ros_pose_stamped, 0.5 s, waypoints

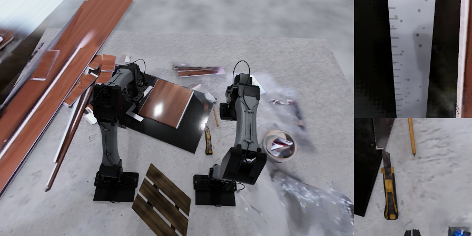R 252 -267 201, 16 0 -99, 1 -100 0, 3. L 420 199 30, -6 1 -100, -47 -88 2, 22. Camera -168 -41 943, 48 0 -88, 3 -100 2
right_pose: {position: {x: 0.2522, y: -0.2670, z: 0.2007}, orientation: {x: -0.997, y: -0.004, z: -0.081, w: 0.001}}
right_gripper: {position: 0.0033}
left_pose: {position: {x: 0.4203, y: 0.1987, z: 0.0303}, orientation: {x: 0.970, y: -0.243, z: -0.030, w: 0.000}}
left_gripper: {position: 0.0225}

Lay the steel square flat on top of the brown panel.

right_pose: {position: {x: 0.2524, y: -0.2670, z: 0.2005}, orientation: {x: -0.997, y: -0.005, z: -0.081, w: 0.000}}
right_gripper: {position: 0.0037}
left_pose: {position: {x: 0.4344, y: 0.1386, z: 0.0690}, orientation: {x: 0.981, y: -0.193, z: -0.010, w: 0.000}}
left_gripper: {position: 0.0000}
